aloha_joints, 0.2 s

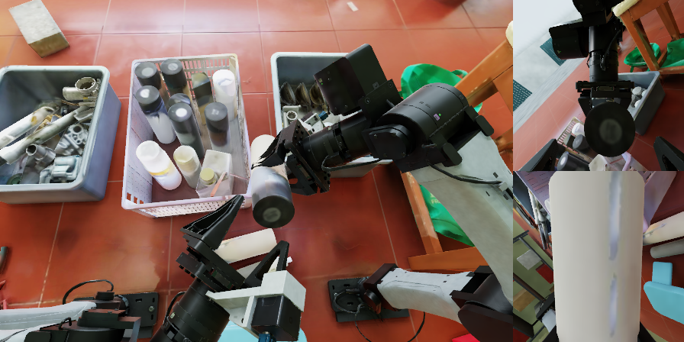R joints 33 84 98 -74 -40 73, 207 -45 319, -4 74 -67, -50 -60 -62, 46. L joints -97 65 64 -8 -60 29, 107 -21 387, 80 -60 -8, -52 -60 -61, 93. Camera 45 -1 717, 39 -6 -92, -6 -100 4
[-1.697, 1.143, 1.111, -0.134, -1.041, 0.508, 0.99, 0.577, 1.475, 1.706, -1.298, -0.692, 1.269, 0.49]

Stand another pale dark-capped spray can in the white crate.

[-1.697, 1.145, 1.095, -0.163, -1.040, 0.504, 1.00, 0.577, 1.475, 1.706, -1.298, -0.692, 1.269, 0.02]
